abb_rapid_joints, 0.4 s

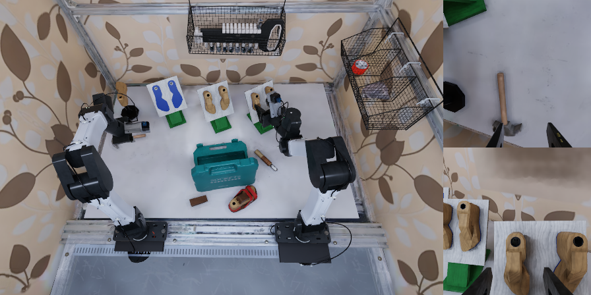R joints 9 107 47 52 -20 -3, 488 -170 174, 87 48 -12, 49 -87 0, 52. L joints 15 100 78 -56 11 95, 364 374 125, 25 -13 -96, -96 -17 -23, 42. Camera -122 -27 947, 47 3 -88, 1 -100 -2
T_ROB_R: MoveAbsJ [9.0,107.0,47.4,52.1,-19.8,-3.1], vmax, fine, tool0;
T_ROB_R: g_MoveTo 51.9;
T_ROB_L: MoveAbsJ [15.0,100.1,78.3,-55.8,10.9,95.0], vmax, fine, tool0;
T_ROB_L: g_MoveTo 41.6;

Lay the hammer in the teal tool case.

T_ROB_R: g_MoveTo 52.8;
T_ROB_L: MoveAbsJ [18.2,114.3,93.2,-61.4,5.1,98.8], vmax, fine, tool0;
T_ROB_L: g_MoveTo 42.0;
